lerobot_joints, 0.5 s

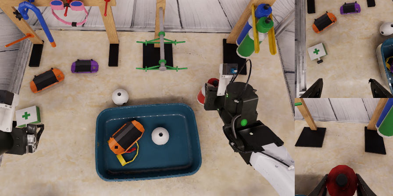R joints 16 84 50 -3 10 8, 414 -219 158, 81 5 -58, 5 -100 -2, 46. L joints 9 60 65 -63 7 12, 255 327 224, 54 -4 -84, -8 -100 0, 79. Camera 154 -4 754, 34 1 -94, 2 -100 0
{"right_j1.pos": 16.0, "right_j2.pos": 83.9, "right_j3.pos": 50.3, "right_j4.pos": -3.0, "right_j5.pos": 10.0, "right_j6.pos": 8.1, "right_grip.pos": 49, "left_j1.pos": 9.0, "left_j2.pos": 59.9, "left_j3.pos": 64.5, "left_j4.pos": -62.6, "left_j5.pos": 7.2, "left_j6.pos": 11.7, "left_grip.pos": 85}

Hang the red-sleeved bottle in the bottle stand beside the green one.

{"right_j1.pos": 15.9, "right_j2.pos": 82.4, "right_j3.pos": 51.0, "right_j4.pos": -3.3, "right_j5.pos": 9.8, "right_j6.pos": 8.0, "right_grip.pos": 33, "left_j1.pos": 9.0, "left_j2.pos": 59.9, "left_j3.pos": 64.5, "left_j4.pos": -62.6, "left_j5.pos": 7.2, "left_j6.pos": 11.7, "left_grip.pos": 85}
